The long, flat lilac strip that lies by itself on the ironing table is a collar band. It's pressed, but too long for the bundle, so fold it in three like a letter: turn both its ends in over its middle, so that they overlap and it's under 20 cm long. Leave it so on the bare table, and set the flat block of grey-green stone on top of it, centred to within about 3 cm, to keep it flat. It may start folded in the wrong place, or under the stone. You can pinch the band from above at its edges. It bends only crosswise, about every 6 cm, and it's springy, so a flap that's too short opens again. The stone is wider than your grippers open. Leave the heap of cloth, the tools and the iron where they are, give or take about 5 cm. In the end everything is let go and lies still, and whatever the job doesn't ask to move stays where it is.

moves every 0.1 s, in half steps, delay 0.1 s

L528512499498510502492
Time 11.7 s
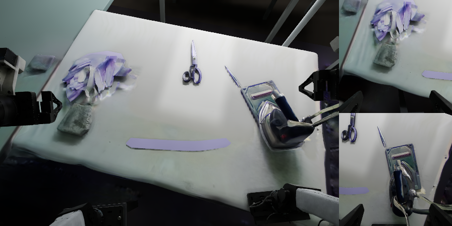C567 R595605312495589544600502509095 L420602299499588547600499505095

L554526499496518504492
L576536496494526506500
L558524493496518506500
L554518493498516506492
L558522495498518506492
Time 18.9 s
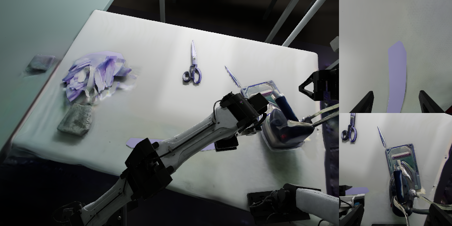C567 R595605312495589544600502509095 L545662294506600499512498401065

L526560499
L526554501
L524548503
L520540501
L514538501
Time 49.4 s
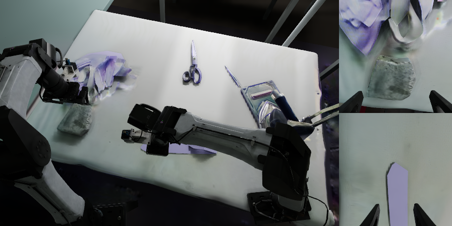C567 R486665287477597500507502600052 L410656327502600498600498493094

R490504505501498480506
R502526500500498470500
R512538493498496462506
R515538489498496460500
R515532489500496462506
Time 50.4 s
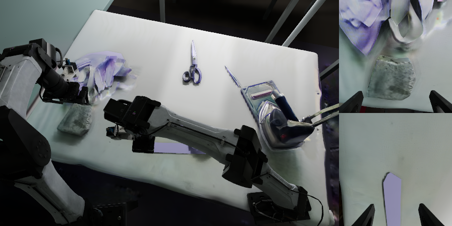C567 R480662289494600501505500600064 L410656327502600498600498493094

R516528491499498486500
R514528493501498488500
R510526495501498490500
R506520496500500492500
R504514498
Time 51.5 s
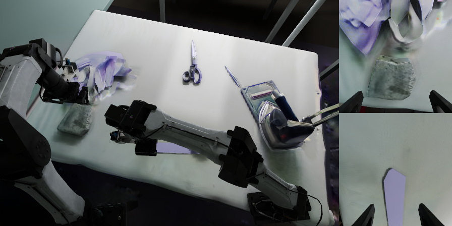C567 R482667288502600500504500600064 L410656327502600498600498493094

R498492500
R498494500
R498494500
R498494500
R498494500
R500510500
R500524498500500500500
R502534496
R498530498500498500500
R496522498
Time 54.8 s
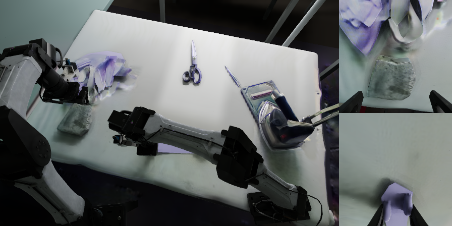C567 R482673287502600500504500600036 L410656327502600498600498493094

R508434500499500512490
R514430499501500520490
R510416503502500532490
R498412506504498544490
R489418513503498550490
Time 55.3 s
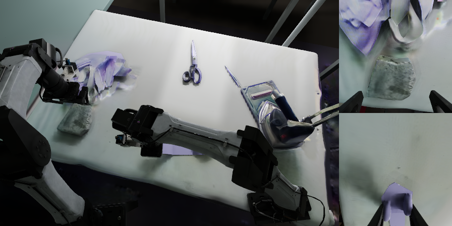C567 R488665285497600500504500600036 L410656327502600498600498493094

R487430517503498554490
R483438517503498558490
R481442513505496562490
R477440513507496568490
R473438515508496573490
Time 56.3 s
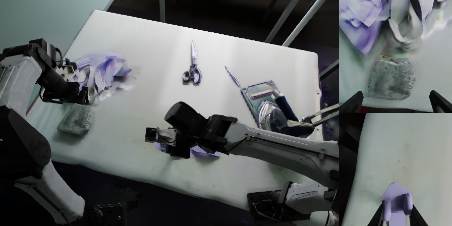C567 R496658284441581501507504600036 L410656327502600498600498493094

R467428518512496581490
R469422518514496581490
R471420519514496581490
R475420519514496581490
R477420519514496579490
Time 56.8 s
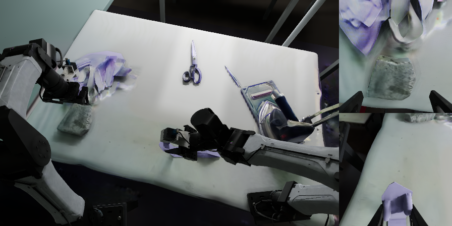C567 R497658284417555503507505600036 L410656327502600498600498493094

R479420519514496575490
R479426517515496569490
R483432515515496565490
R487434513515498557490
R489434513515498551490
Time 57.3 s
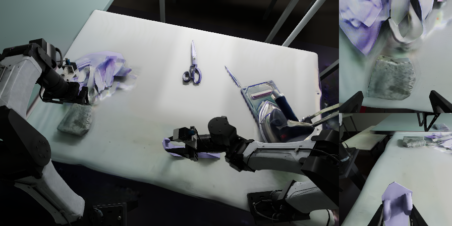C567 R497656285405530504506506600036 L410656327502600498600498493094

R493434512514498541490
R495440512514498531490
R505454510511498523490
R514470509509498516490
R522484507507498512490
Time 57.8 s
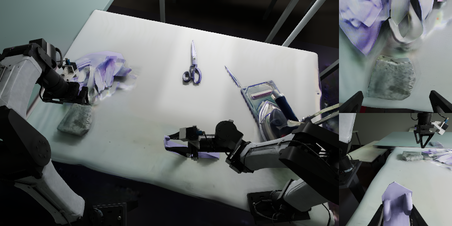C567 R497651285401514504505503600036 L410656327502600498600498493094

R526492507507498510490
R528496505508498508490
R528498505508498508490
R528500505508498508490
R526502505509498510490
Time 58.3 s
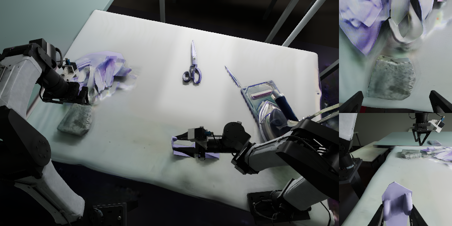C567 R503654285401514505506505600036 L410656327502600498600498493094

R524504503510498508490
R524500503512498507490
R526496505512496505490
R528500505512496503490
R532506506512496501490
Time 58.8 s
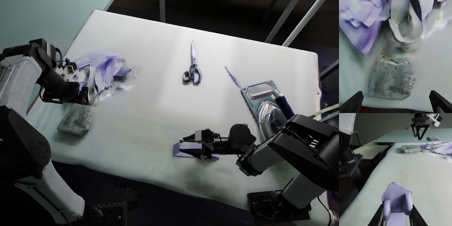C567 R509658285401515505506506600035 L410656327502600498600498493094

R530512502512496497490
R522506503512496499490
R516508501510496497490
R514508503508496496490
R514510503508496496490
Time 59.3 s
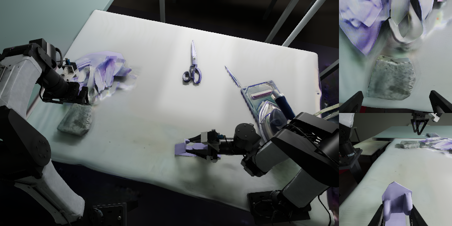C567 R515662285402519505506504600035 L410656327502600498600498493094

R512506505508496498490
R508506504508496498490
R508508504506496498490
R508510504506498496490
R506510504504498496490
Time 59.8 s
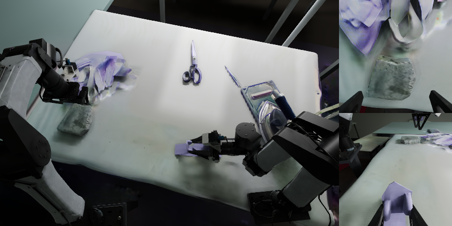C567 R516664285403522505506503600035 L410656327502600498600498493094

R504506504
R502502506
R502496506506498502490
R500494508506498502490
R500494506506498502490
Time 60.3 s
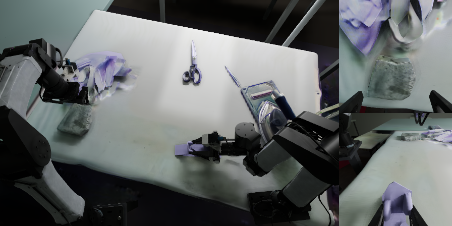C567 R517666285403524504505504600035 L410656327502600498600498493094

R500494506506498502490
R500494506506498502490
R498494506
R496494504
R496494504
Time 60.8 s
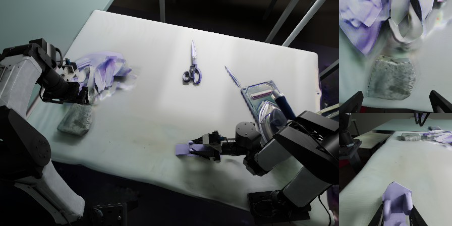C567 R518666285403524504505502600035 L410656327502600498600498493094

R498496502
hold
hold
hold
hold
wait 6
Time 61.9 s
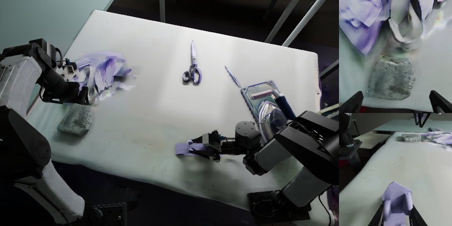C567 R517666285403524504504501600035 L410656327502600498600498493094

hold
hold
R500500502500500500530
R500500502500500500530
R500500500500500500520
hold
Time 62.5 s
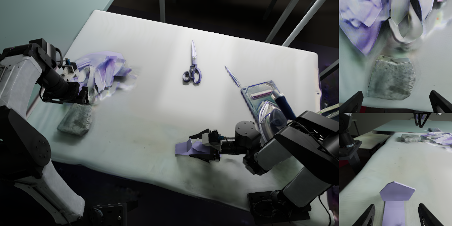C567 R517665286403523504504501600063 L410656327502600498600498493094

hold
hold
R506478498
R510454499
R518420503496508496500
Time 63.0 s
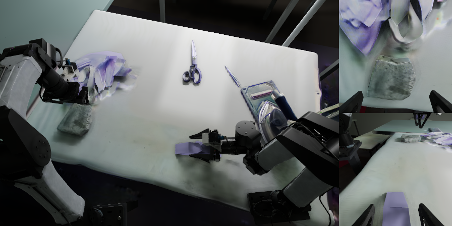C567 R517661286403522505505499600064 L410656327502600498600498493094

R528412503487516489500
R538430508473528479500
R543458516461538470500
R551486525450546463500
R557498527446550461500
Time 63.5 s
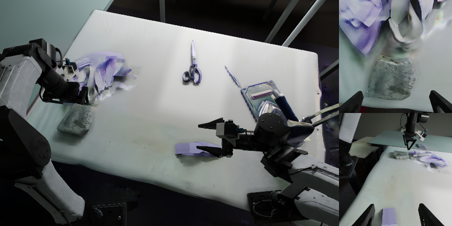C567 R522636288404522518518497598064 L410656327502600498600498493094

R564498531448552463500
R568494532452552463500
R574492534454552466500
R578490534456552468500
R582490534460552468500
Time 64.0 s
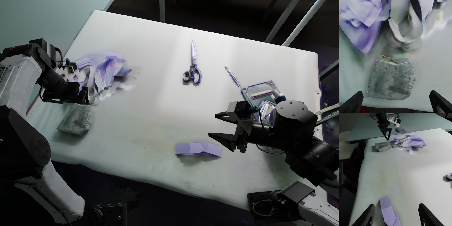C567 R531627295416540536543511590064 L410656327502600498600498493094

R582488532461550470500
R585486530463550470500
R584486532463550472500
R584490532463550472500
R586492532463548472500
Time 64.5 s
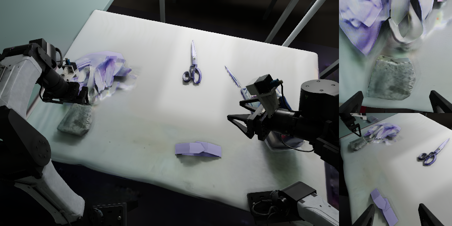C567 R546618302436559550569516570064 L410656327502600498600498493094

R586490532465548472500
R589486531467548472500
R587484528467548472500
R589484529467548474500
R563498517473536481500
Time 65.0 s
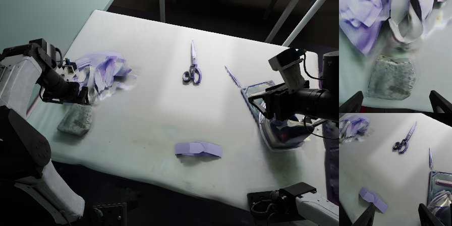C567 R560611310460574554588514545064 L410656327502600498600498493094

R565498515473536481500
R567492515473538479500
R577472528473544477500
R583466528471548475500
R562486511475536479500
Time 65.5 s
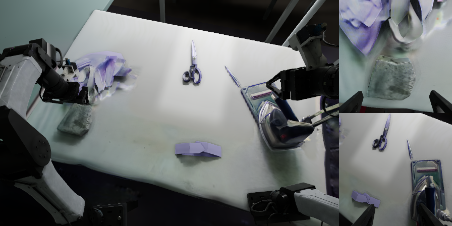C567 R572604317480584551597509523064 L410656327502600498600498493094

R540506496479524485500
R525522485483514489500
R516518493488510493500
R512512501494508494500
R510510505496506496500
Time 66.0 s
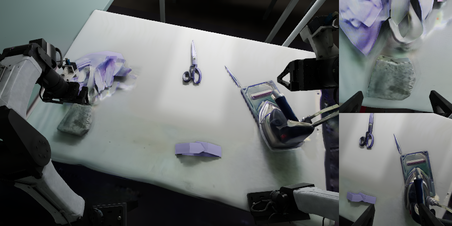C567 R577602317491588546599504511064 L410656327502600498600498493094

R508508504496504496500
R504506504
R502502504
hold
R500496500
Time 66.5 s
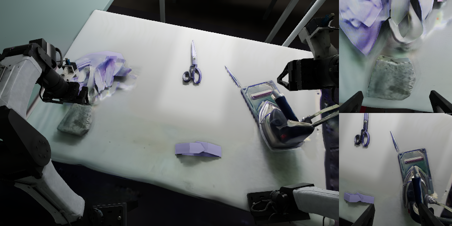C567 R578604317494590544600502509064 L410656327502600498600498493094

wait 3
L497524514
L497550528500498500500
L494568530
L495580526
L495574516
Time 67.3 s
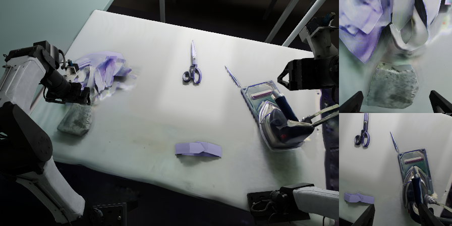C567 R578604317494590544600502509064 L410662329502600498600498493094

L498566506
L498554502
L498546494
L499538488
L499532484
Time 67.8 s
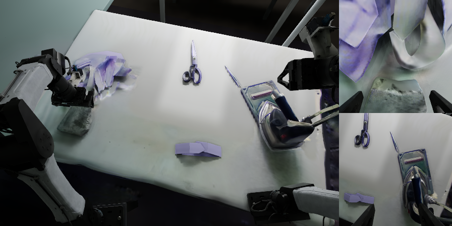C567 R578604317494590544600502509064 L410670330502600498600498493094

L499520488
L499510490
L497506486
L497502480
L499496478
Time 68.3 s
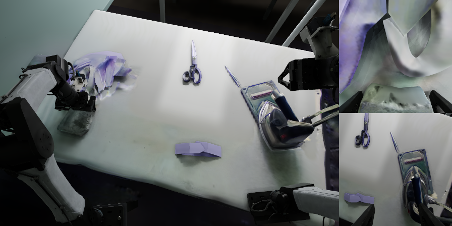C567 R578603317494589544600502509064 L409675328501600498600499493094

L499492480
L501492482
L501492482
L501492482
L501492482
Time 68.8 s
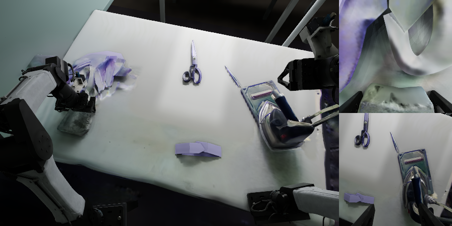C567 R578603317494589544600502509064 L409675327500600499600500492094

L501492484
L503494488
L502496492
L504496492
L502496494
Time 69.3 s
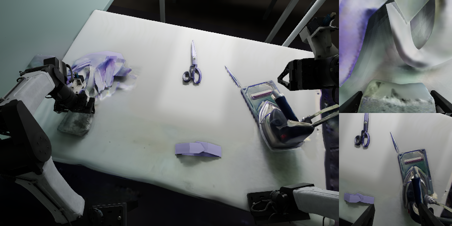C567 R578603317494589544600502509064 L409675326501600499600499493095

L502498494
L502498496
hold
hold
hold
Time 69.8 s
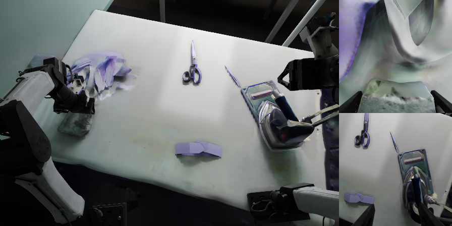C567 R578603317494589544600502509064 L409674325502600498600498493095

hold
L500500500500500500460
L500500500500500500460
L500500500500500500460
L500500500500500500460
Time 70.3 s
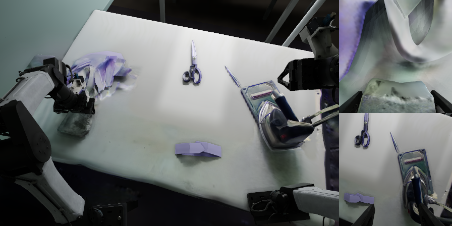C567 R578603317494589544600502509064 L409674325502600498600498493095

L500500500502500500460
L500484498
L500470498506500500490
L504458492514500501490
L508448490522500499490
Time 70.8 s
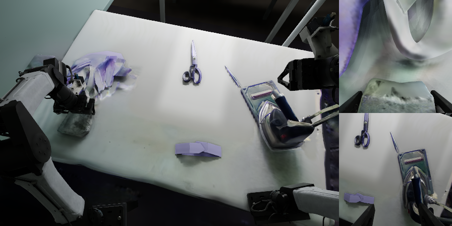C567 R578603317494589544600502509064 L410674324502600497600498493094

L518442493530500500490
L522438507538500502490
L525440517544500506490
L531446524544500506490
L535450526546502506490
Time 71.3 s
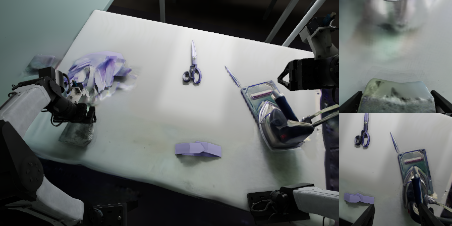C567 R578603317494589544600502509064 L416669313505600506600496495094

L541452528546502504490
L543452530548502502490
L542450532548500502490
L542450534550500503490
L546450536550500503490
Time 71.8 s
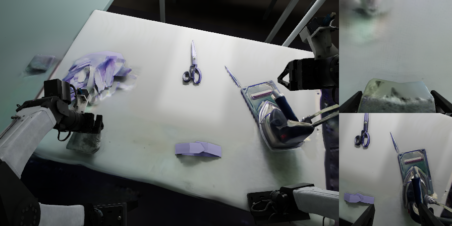C567 R578603317494589544600502509064 L426666306505598518600496493094

L548450537552500503490
L550448541552498503490
L552446543554498501490
L552442545554496501490
L554442545556496501490
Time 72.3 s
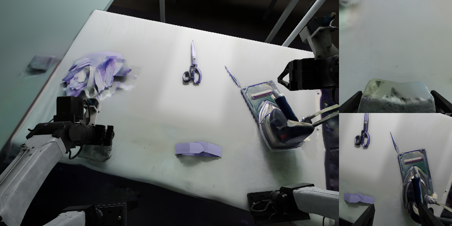C567 R578603317494589544600502509064 L437664299507595529599495491094

L556440543558496501490
L564438543560494501490
L570434542562492499490
L549434559556490497490
L553432561556488495490
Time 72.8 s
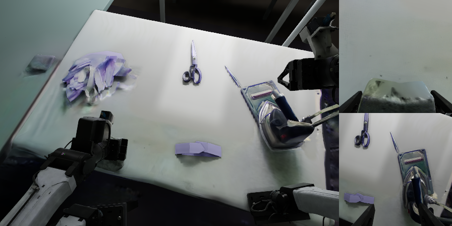C567 R578603317494589544600502509064 L451662290508590543599499485094

L561434557554488495490
L565434555554490495490
L581438552547490488490
L585442554541486488490
L577442558539484490490
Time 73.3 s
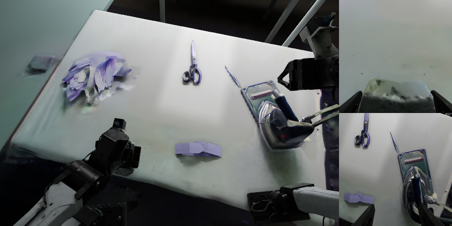C567 R578603317494589544600502509064 L461661287505586550599503485094

L591440557537486486490
L599436557537484484490
L593428563541484484490
L605426563541486480490
L609426562541484480490
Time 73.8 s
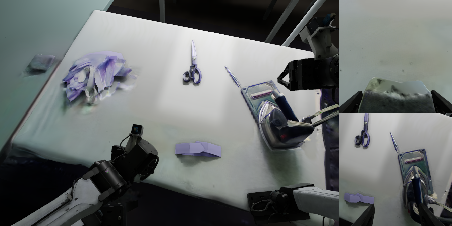C567 R578603317494589544600502509064 L472663283503587549598505483094

L595428563539486482490
L603430559539486480490
L609432554537488480490
L591434555537488482490
L602436549535490480490
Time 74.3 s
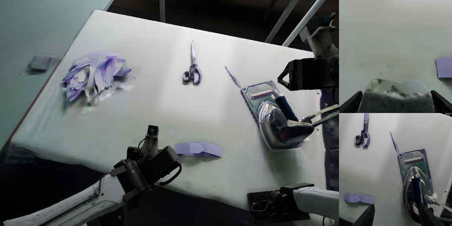C567 R578603317494589544600502509064 L485662282502586551599506485094

L608438548533490482490
L622440546533490484490
L634440541533492482490
L634440539533492480490
L626444536531490482490
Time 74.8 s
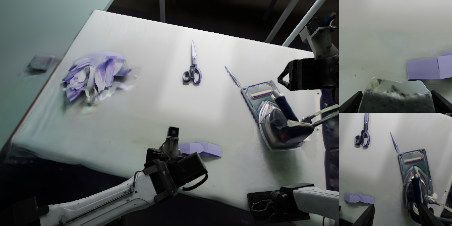C567 R578603317494589544600502509064 L503661281503585552599505485094

L596446541531490484490
L586448538531490484490
L580448538531492486490
L584448538531494486490
L580448540531494484490
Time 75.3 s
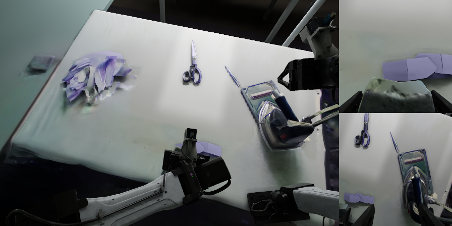C567 R578603317494589544600502509064 L513661280502585553599506487094

L574448538531496484490
L568448540529494483490
L564448539529494485490
L564450537529496485490
L562450537531496486490
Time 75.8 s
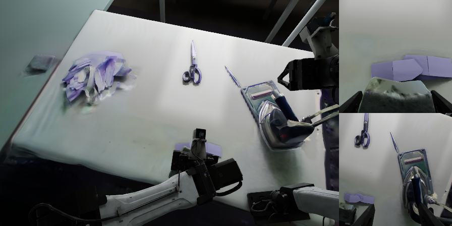C567 R578603317494589544600502509064 L519661280502585553599505488094

L562450537531496484490
L562448537529496483490
L558448539529496483490
L552448539529496483490
L548450539529498483490
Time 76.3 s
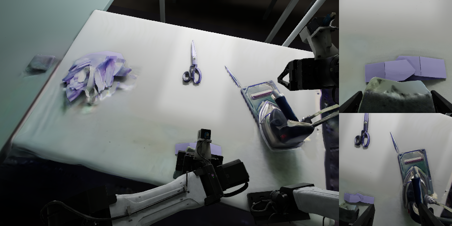C567 R578603317494589544600502509064 L522661280502585553599505488094

L546450536529498485490
L546450536529498485490
L546450536529498485490
L542454536529498485490
L532462532525496487490
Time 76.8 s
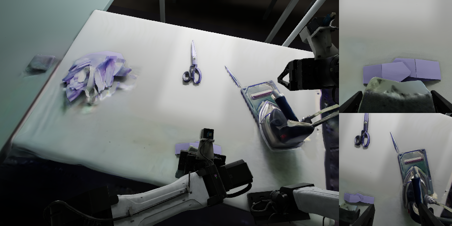C567 R578603317494589544600502509064 L526658281505582557599503488094

L519474527518496491490
L509484520514496495490
L501490512508498498490
L500494508
L500498504
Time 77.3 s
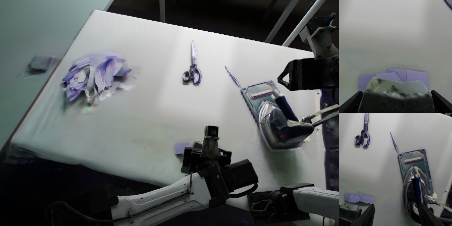C567 R578603317494589544600502509064 L528655284506577563599500490094

hold
hold
hold
L501506510486500501490
L503512520470500502490
L505520526456502504490
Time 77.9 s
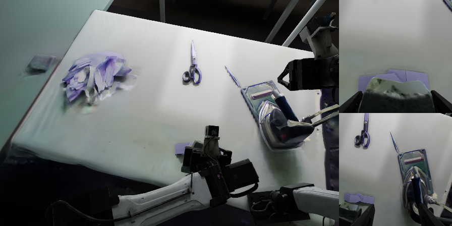C567 R578603317494589544600502509064 L529655286506578562599500490094

L497530524446502505490
L491540512440504507490
L490548495435508509490
L493550484432510507490
L493550478430508506490
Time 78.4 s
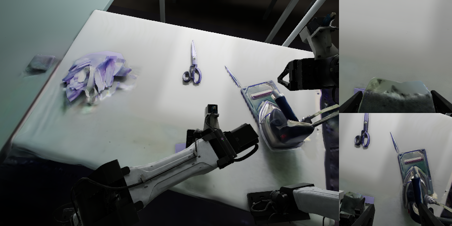C567 R578603317494589544600502509064 L530658296503590544600500493094

L493546474430508504490
L492544470432506505490
L488542461436506503490
L484538453442506503490
L483534447446504501490
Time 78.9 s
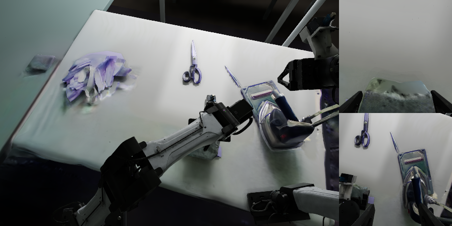C567 R578603317494589544600502509064 L532667302501598520600501492094

L485522445454504502490
L487518447460502500490
L489516449464502498490
L488518451464500498490
L486524453464500498490
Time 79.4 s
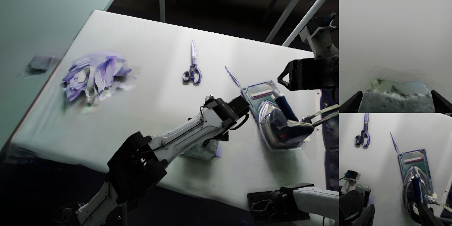C567 R578603317494589544600502509064 L531670302500599513599501490094

L486522455466500500490
L486516453468498498490
L488514453468498498490
L486514453468498500490
L486514451468498500490
L486514451468498500490
